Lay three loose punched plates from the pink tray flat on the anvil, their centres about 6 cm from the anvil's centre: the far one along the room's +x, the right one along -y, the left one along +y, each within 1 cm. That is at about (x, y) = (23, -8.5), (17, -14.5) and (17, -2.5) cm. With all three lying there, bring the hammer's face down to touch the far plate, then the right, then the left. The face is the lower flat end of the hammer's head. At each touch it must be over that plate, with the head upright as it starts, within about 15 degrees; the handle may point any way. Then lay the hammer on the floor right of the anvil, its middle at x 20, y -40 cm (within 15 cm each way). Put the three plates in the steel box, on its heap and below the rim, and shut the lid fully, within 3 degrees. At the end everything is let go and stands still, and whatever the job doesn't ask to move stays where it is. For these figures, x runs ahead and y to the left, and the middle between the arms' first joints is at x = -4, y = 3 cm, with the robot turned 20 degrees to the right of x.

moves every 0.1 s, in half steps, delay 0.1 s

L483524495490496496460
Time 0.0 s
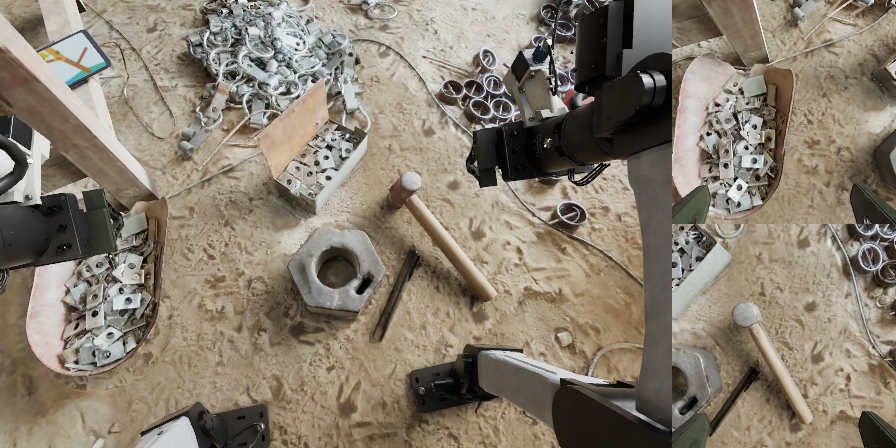C566 R561601323491590542598502518093 L424598294489587548598501520092

L464548492480494493460
L451570488473492489472
L466554493478496491491
L468550490480498493495
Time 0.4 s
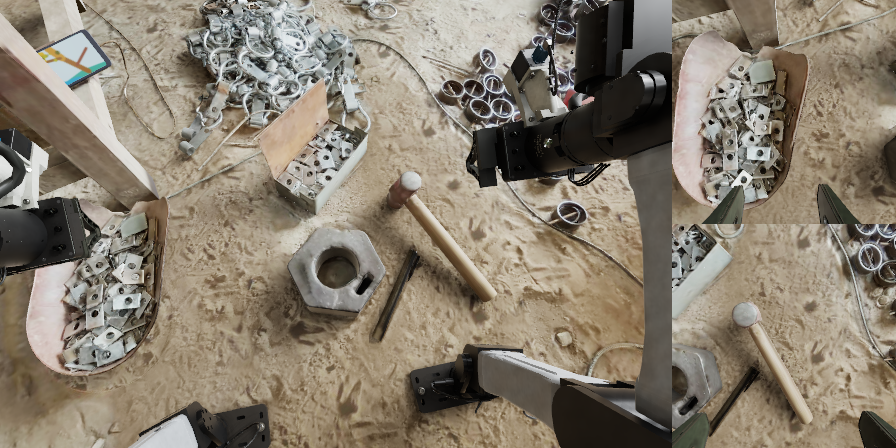C566 R561601323491590542598502518093 L418606292491593536597499526045

L464552489478496491500
L451568485473494489500
L464554489478496491500
L464552486480496493500
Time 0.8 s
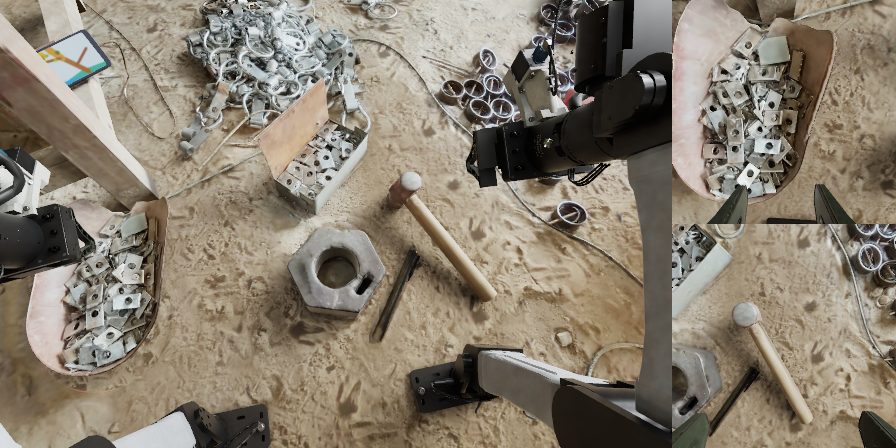C566 R561601323491590542598502518093 L412615291496597525595497530045

L460552485477496493500
L448568483471494490500
L463554488477496493500
L464552486478496494500
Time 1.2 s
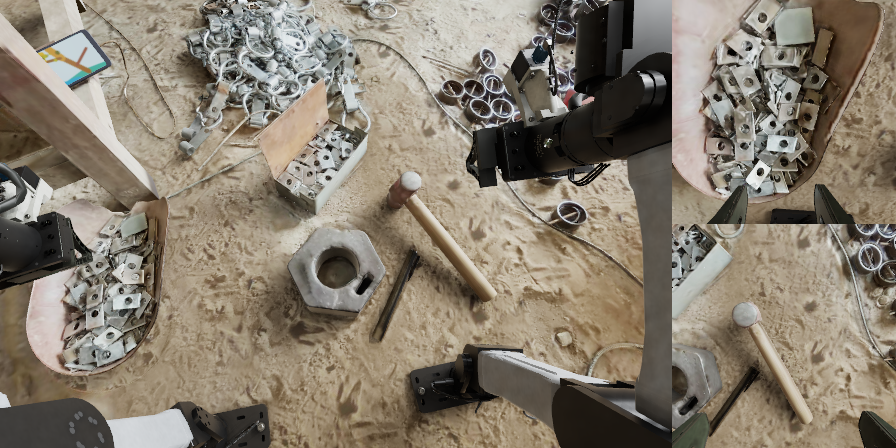C566 R561601323491590542598502518093 L406624289500599512594496535045

L462554485477494493500
L454570483471492490500
L465554485477496493500
L474546487481496497500
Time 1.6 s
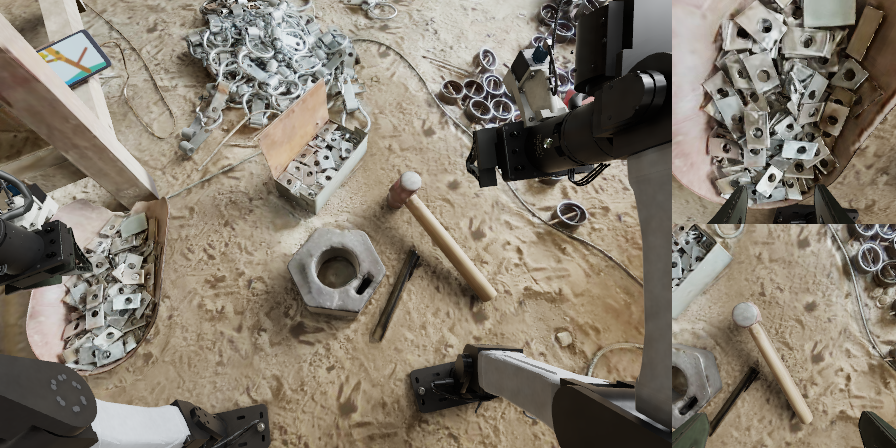C566 R561601323491590542598502518093 L400634287506600499592495539045

L480538490486498498500
L484546488484496497500
L484548488486494495500
L487538491489496498500
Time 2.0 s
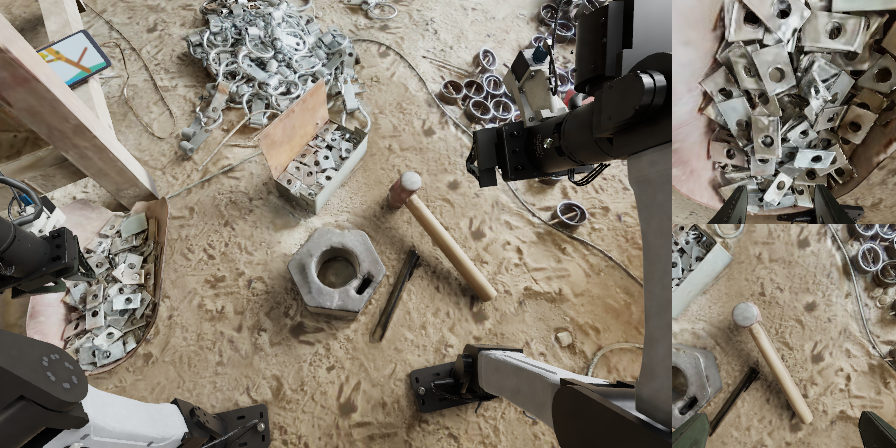C566 R561601323491590542598502518093 L399639286508599492592496540045

L488530492493496499500
L491526495
L493526493
L494526495
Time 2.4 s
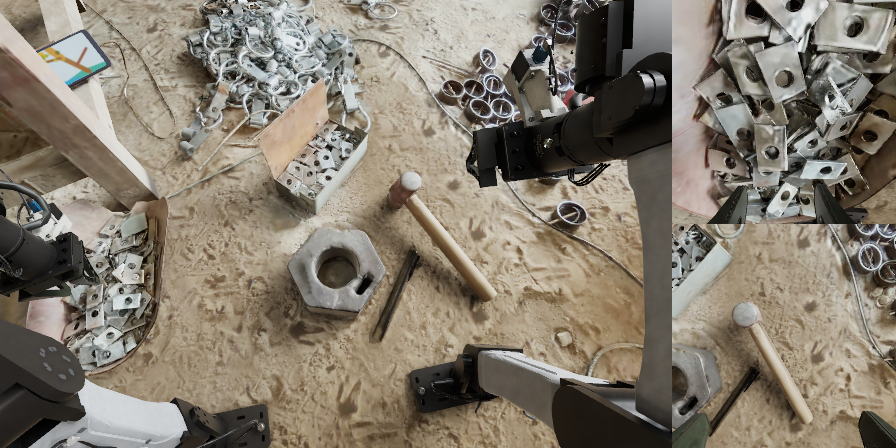C566 R561601323491590542598502518093 L398643286508599490592496540045

L495526493
L495524493
L495520493
L494514495
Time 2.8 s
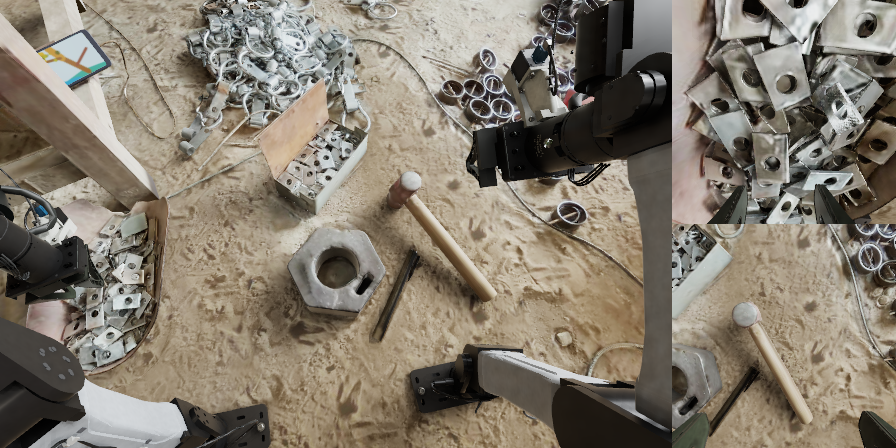C566 R561601323491590542598502518093 L398646285509599489591496540045

L496510496
L494508497
L494508497
L494506497
L494506497
L496506496
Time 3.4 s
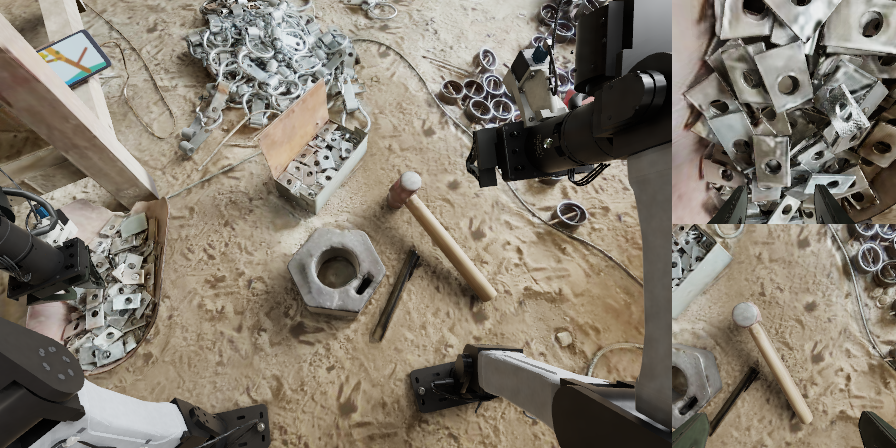C566 R561601323491590542598502518093 L398646285509599489591496541045

L497506497
hold
hold
hold
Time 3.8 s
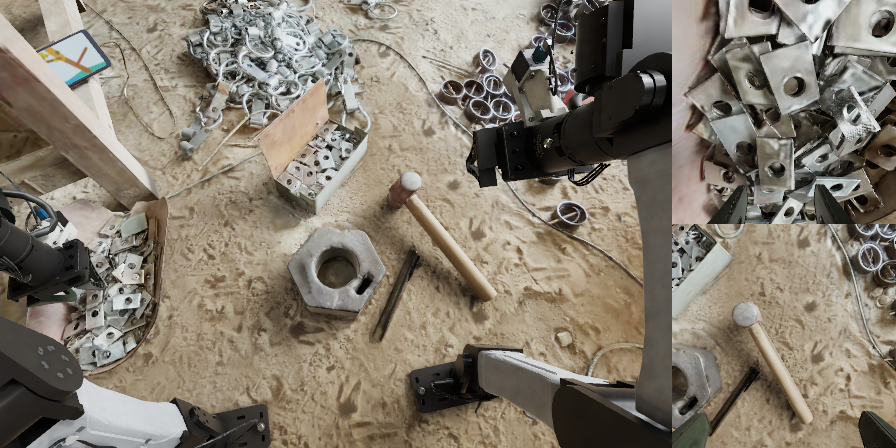C566 R561601323491590542598502518093 L397647285509599489591497541045

hold
L497508497
L496514496499498501500
L495516493499496501500
L497510494
L500510494
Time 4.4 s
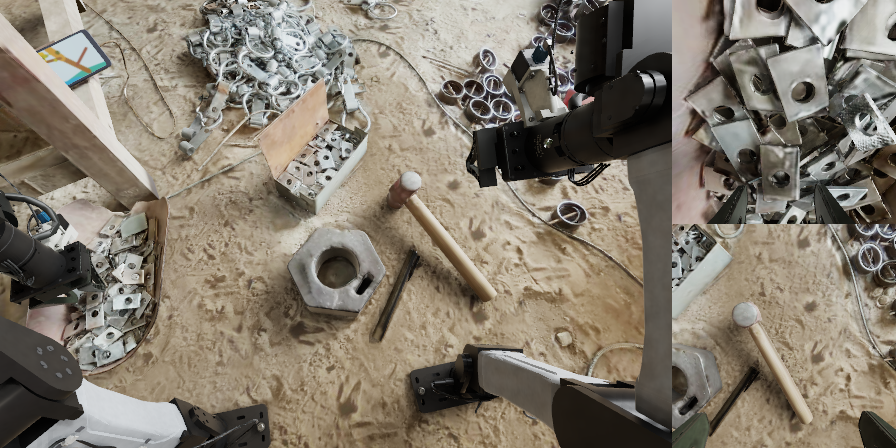C566 R561601323491590542598502518093 L397649284508599488590497543045

L501512499
L503512497
L501508499
L501506499
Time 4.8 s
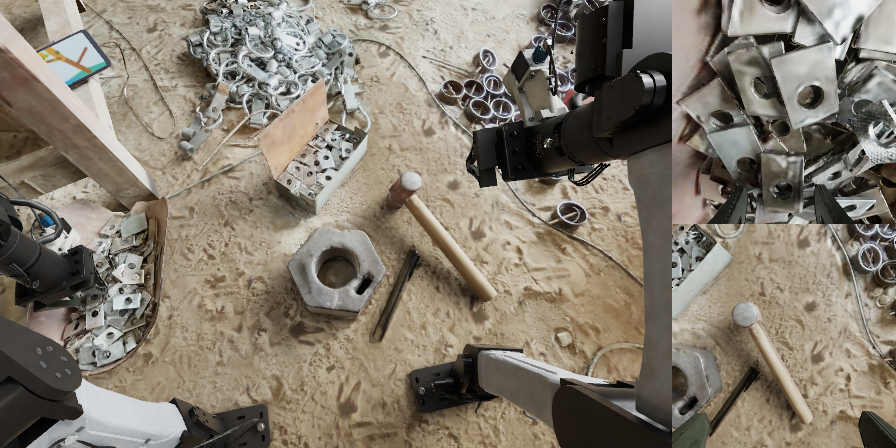C566 R561601323491590542598502518093 L397652283508599488590498543045

hold
hold
hold
hold
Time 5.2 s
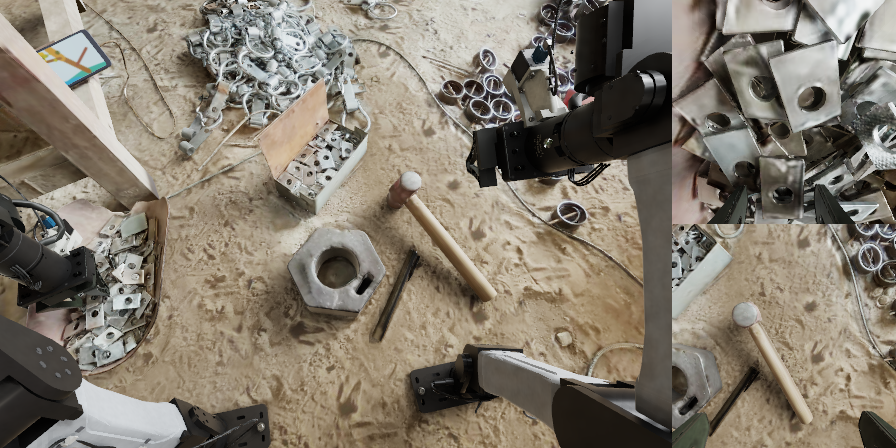C566 R561601323491590542598502518093 L397652283508599488590498543045

L500498500500500500476
L500498500500500500476
L500498500501500501488
L500498500501500501495
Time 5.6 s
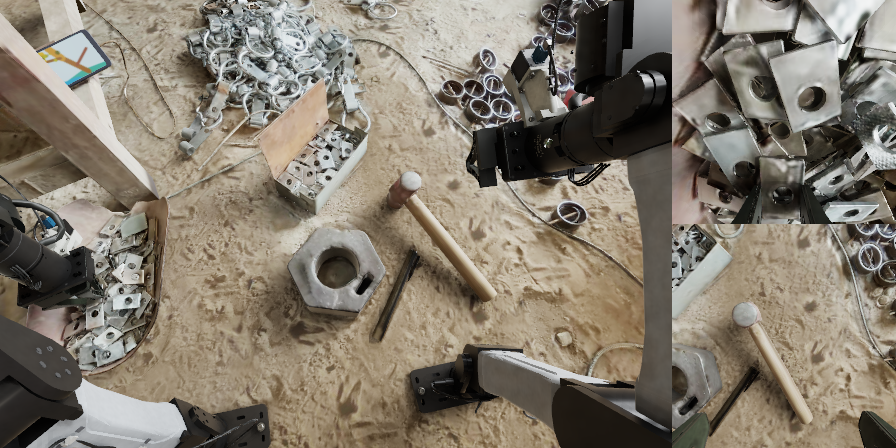C566 R561601323491590542598502518093 L397652283508599488590498543026

L499490501500500500495
L500484503
L497466506501500501506
L493450510
L504430514507512504500
L519420515509522502500
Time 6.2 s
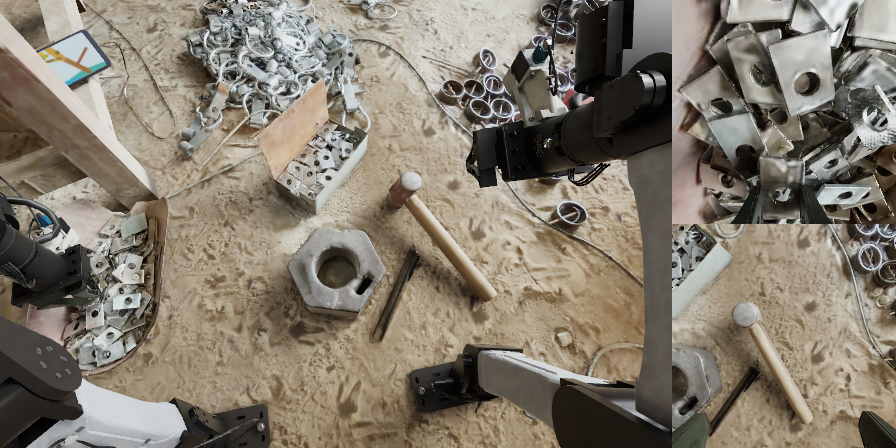C566 R561601323491590542598502518093 L397647283509599487590497543026

L549434512511534502500
L569444519520544505500
L566458514519538503500
L573474506514538499500
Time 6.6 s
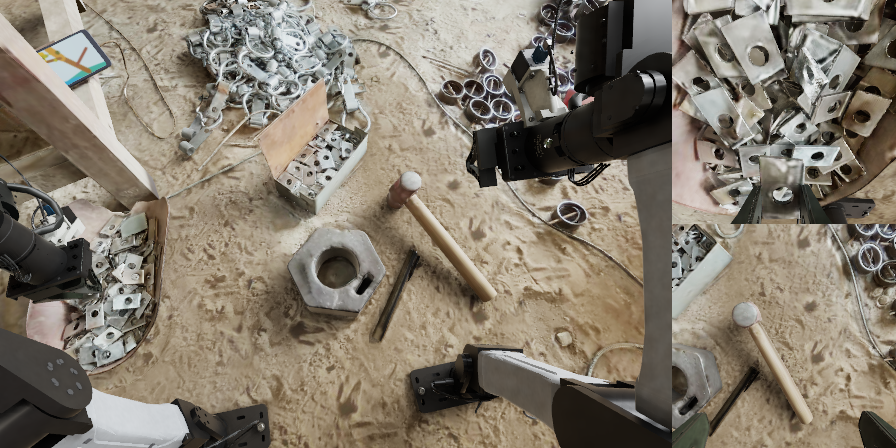C566 R561601323491590542598502518093 L405640283507599489596497528026

L580486507514540496500
L573488509512538495500
L577484510515538495500
L583486510517540496500
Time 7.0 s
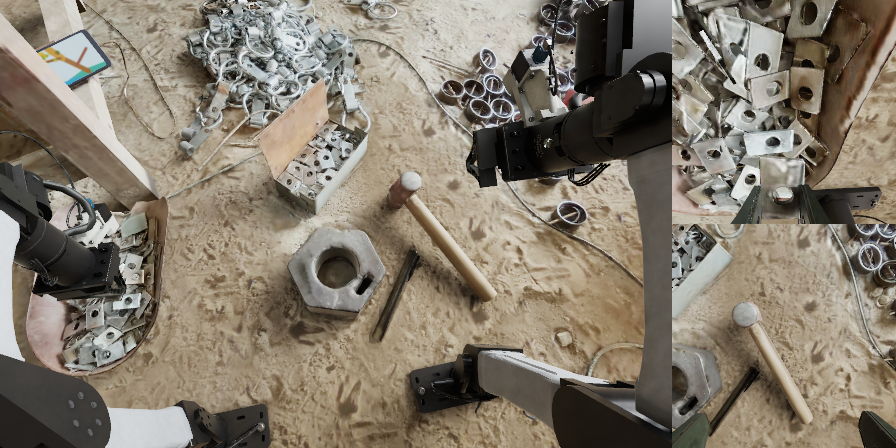C566 R561601323491590542598502518093 L415640283506599491599495512026

L576488509515536495500
L578486509515538495500
L584488508515540495500
L577490507514536494500
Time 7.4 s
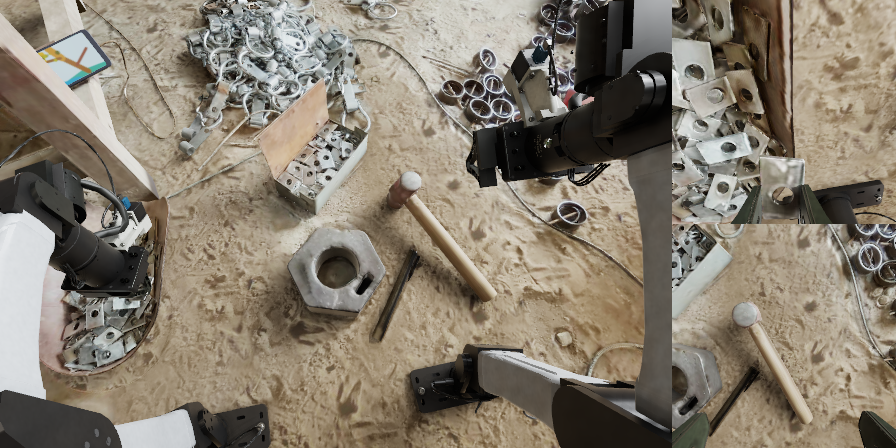C566 R561601323491590542598502518093 L426640284505600494600494492026

L578488506514536494500
L582490507514540494500
L575490506512536492500
L578488506515536492500
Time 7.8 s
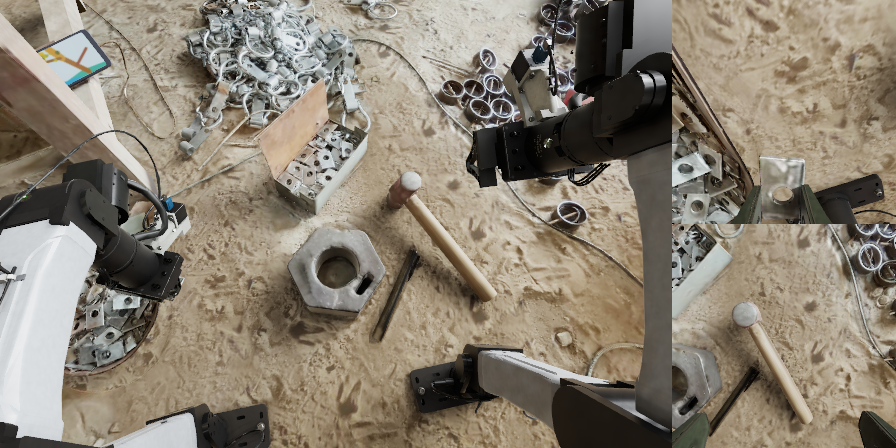C566 R561601323491590542598502518093 L438640285506600497596493474026

L585490504515538492500
L577490502512534492500
L579490502512534492500
L585492504512538492500
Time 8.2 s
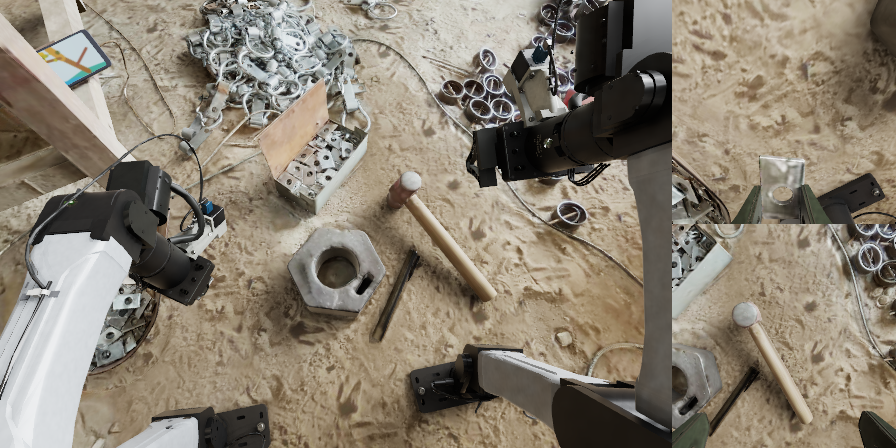C566 R561601323491590542598502518093 L448640286507600500590494457026

L577492502511534491500
L578492503511532491500
L584494503511536491500
L575494500510532492500
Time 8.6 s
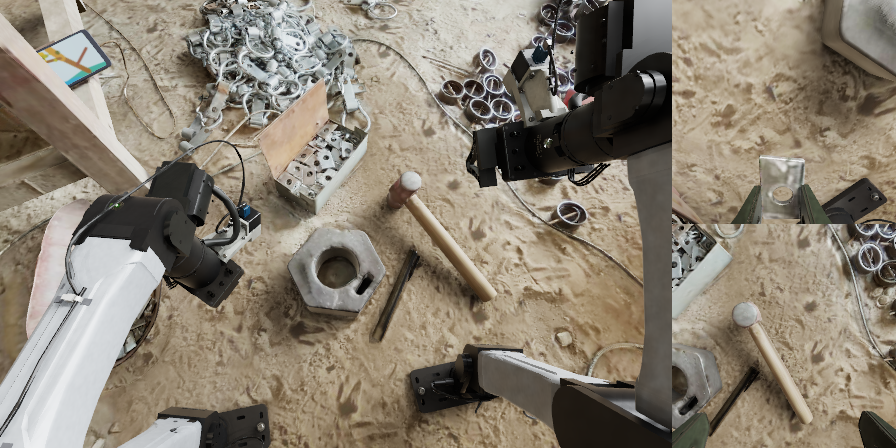C566 R561601323491590542598502518093 L460640288508600504580496440026

L578496500508532491500
L582498504510536492500
L574500502507532493500
L575504503504532493500
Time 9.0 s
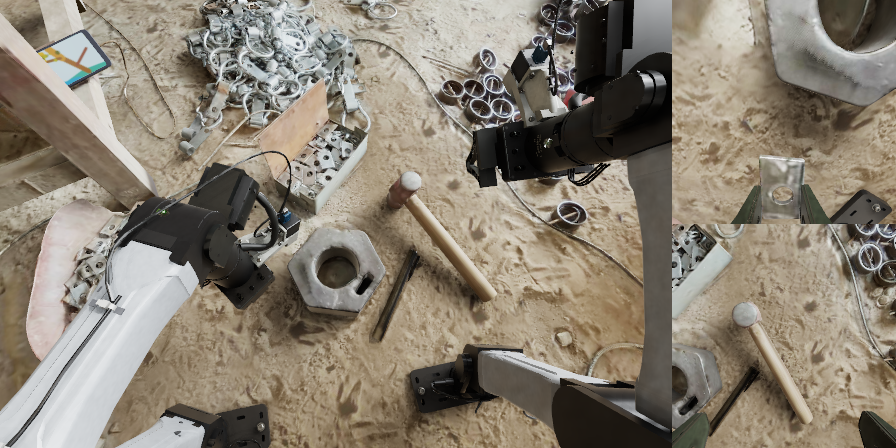C566 R561601323491590542598502518093 L471640289511599507568498427026

L578506509507536493500
L576504509507534493500
L564508507504526493500
L556512507503518494500
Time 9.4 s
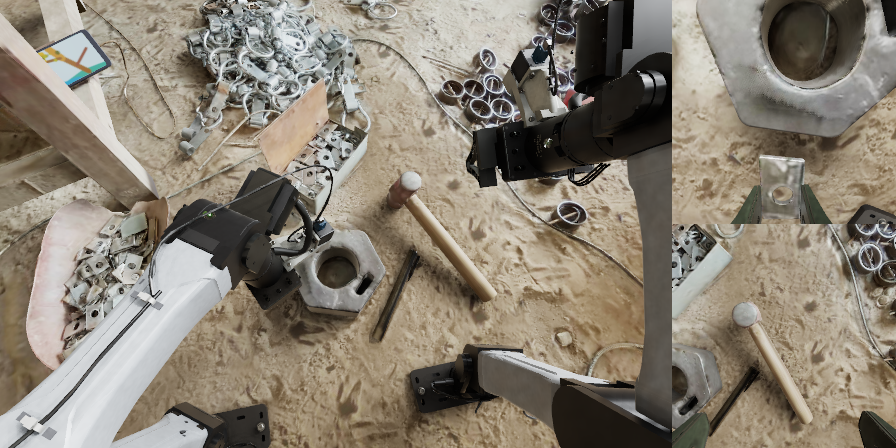C566 R561601323491590542598502518093 L481643290513599508558499418026

L551514506503514494500
L544514502501510496500
L534510498498508496500
L522514496
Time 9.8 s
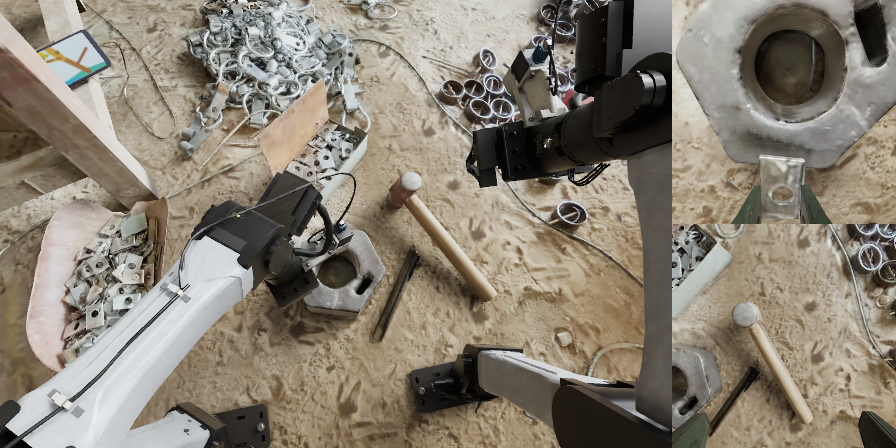C566 R561601323491590542598502518093 L486646292514599509553500415026

L517516496
L517518493
L515518492
L518518492
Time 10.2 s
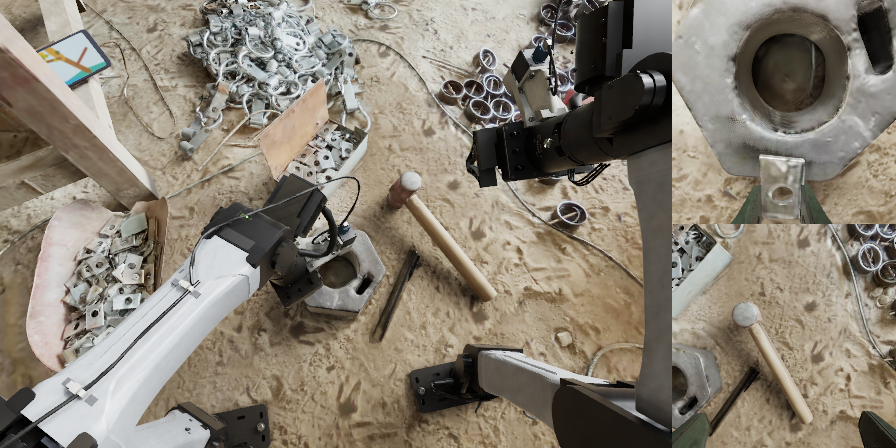C566 R561601323491590542598502518093 L487649292514599509553500415026

L517518493
L515512492
L512506492
L512502492
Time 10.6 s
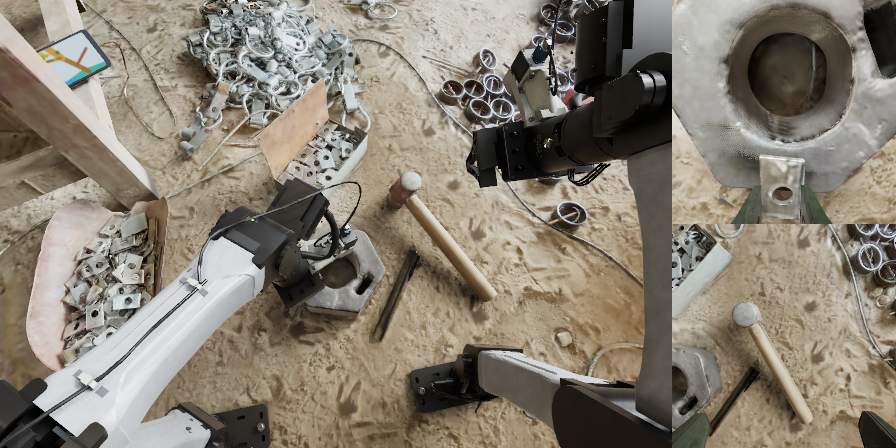C566 R561601323491590542598502518093 L487651292514599509553500415026

L512502492
L514500494
L511500494
L510500495
L506500497
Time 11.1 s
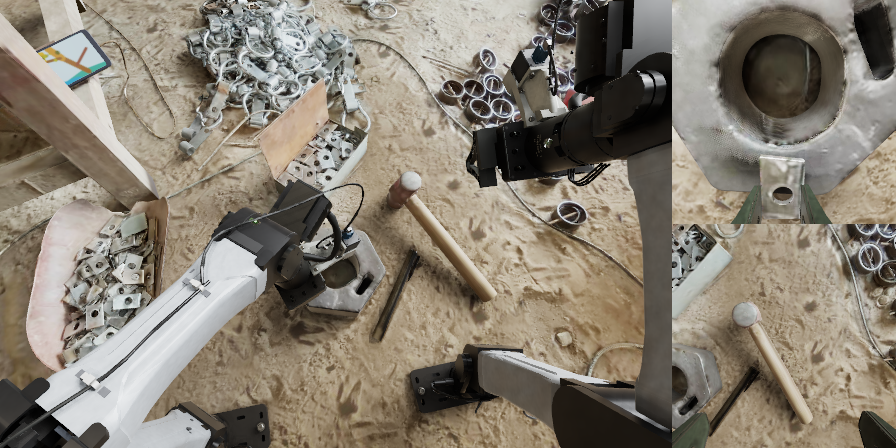C566 R561601323491590542598502518093 L489651292515599508552499414025

hold
hold
hold
hold
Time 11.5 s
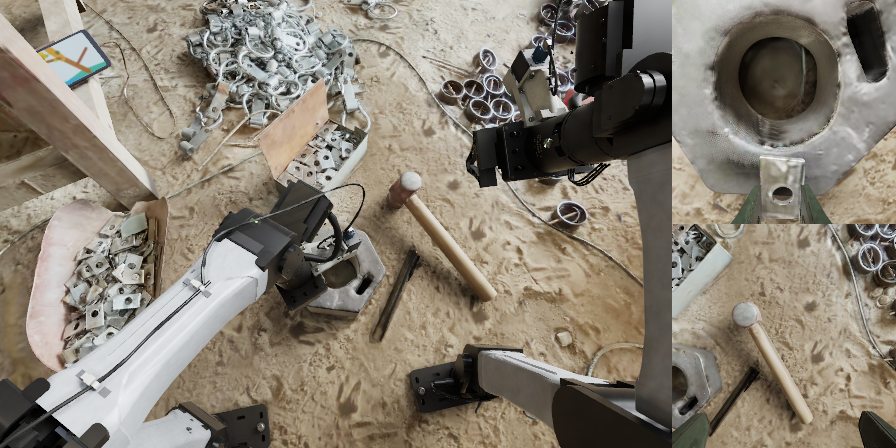C566 R561601323491590542598502518093 L489651291516598507551498414025

L499506501501496499500
L500512503500494497500
L499514499
L499512499
L496510499
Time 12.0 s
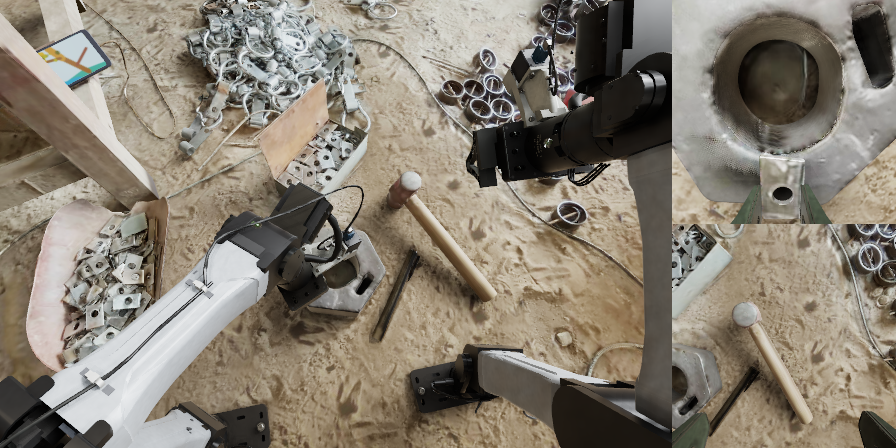C566 R561601323491590542598502518093 L490653292517598508553498415025

L497508500
L497504500
L496502502
L496502502
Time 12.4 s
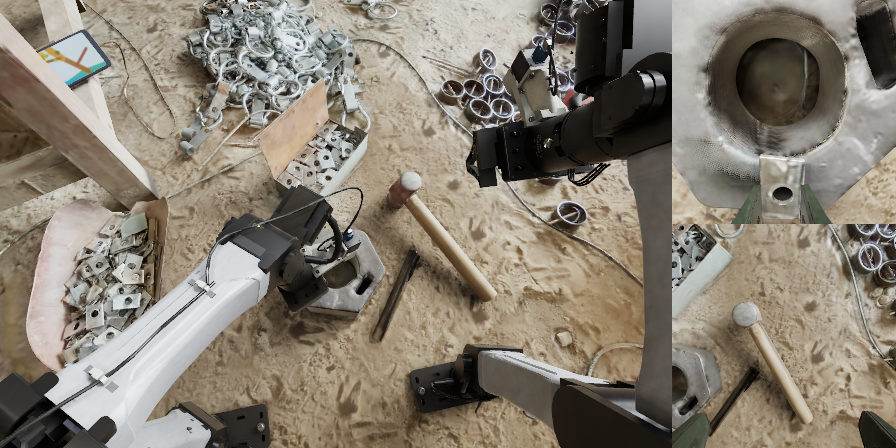C566 R561601323491590542598502518093 L490654291517598508553497415025

L496502502
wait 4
L500500500500500500514
L500500500500500500510
L500486500500500500505
L500472500
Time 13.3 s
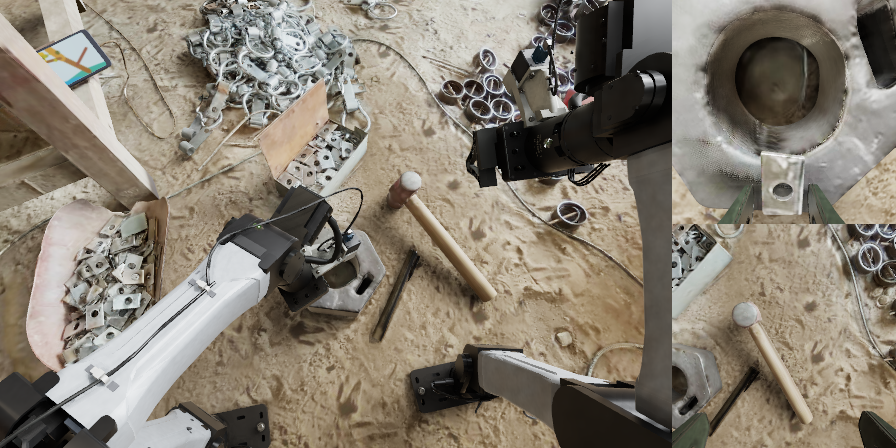C566 R561601323491590542598502518093 L490654291517598508553497415036

L492446500500502500500
L488420508503504500500
L464422510507508501508
L442436507509514502508
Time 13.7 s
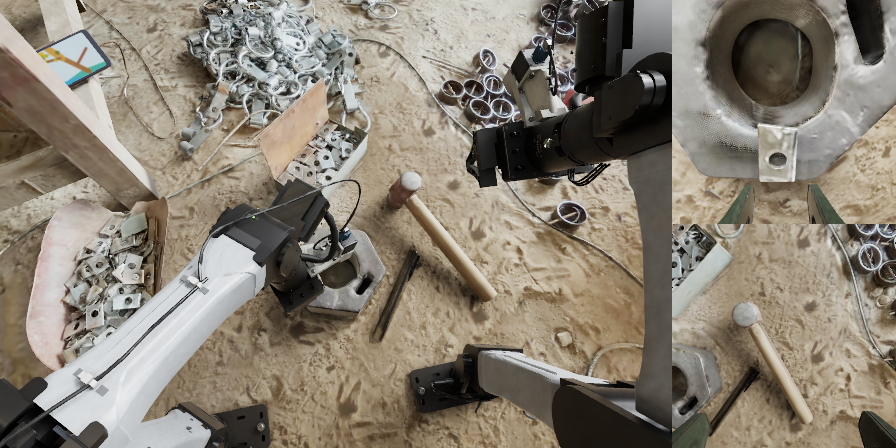C566 R561601323491590542598502518093 L486648290514599502554495416039

L432448501507518504505
L429454501507522504500
L424458501509524505500
L417462503510524507500
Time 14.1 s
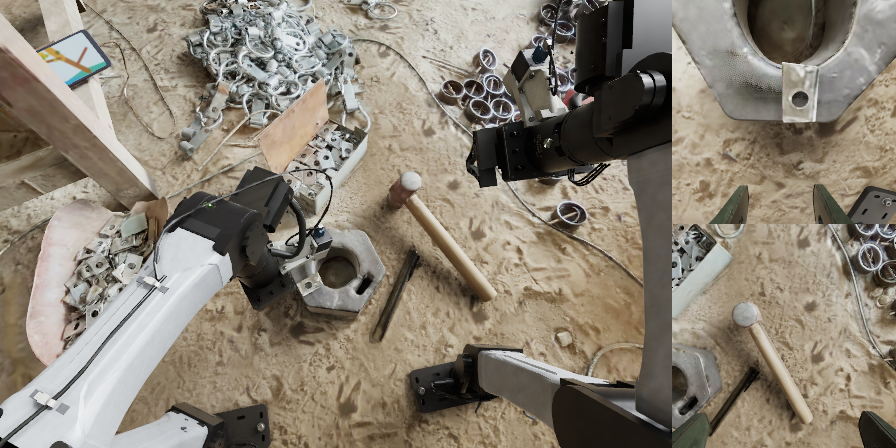C566 R561601323491590542598502518093 L473644288511599498550493414043

L441468503512522505500
L436472502509522508500
L426476495505524510500
L411476495503524511500
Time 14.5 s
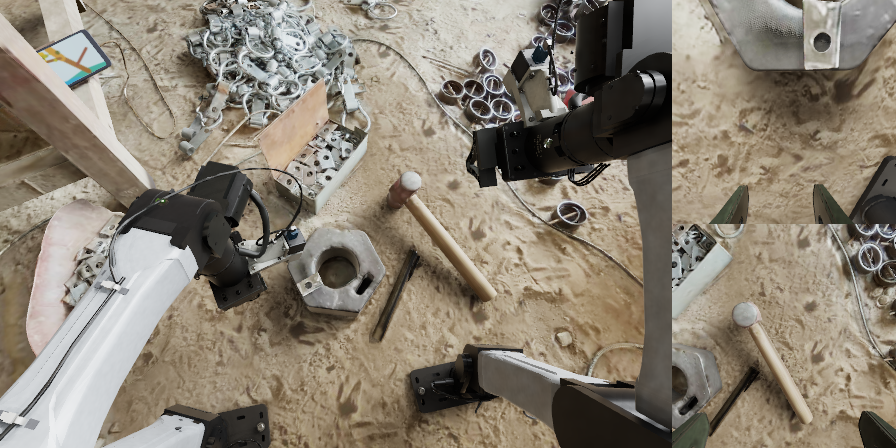C566 R561601323491590542598502518093 L463642287509600497545493411043

L433476499508522510500
L433476499508524510500
L425476497506524511500
L409476496505524512500
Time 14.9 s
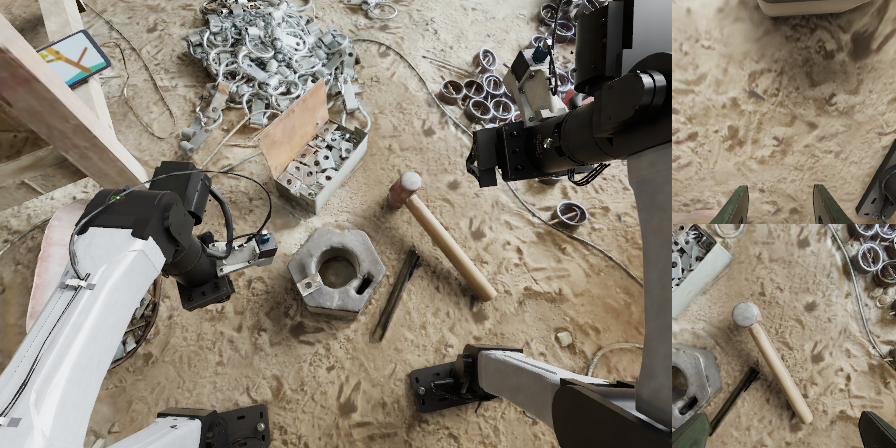C566 R561601323491590542598502518093 L451642287506600495540493409043

L433476499506522511500
L432476501505524512500
L424476501504524514500
L407476502502524515500
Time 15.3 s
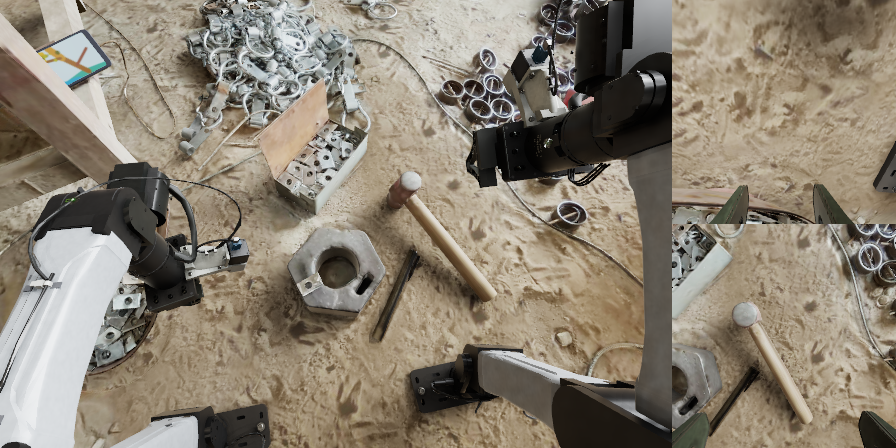C566 R561601323491590542598502518093 L439641286503600495534495406043

L429480501501522511500
L429484501498522511500
L422486500496524513500
L406488499498524514500
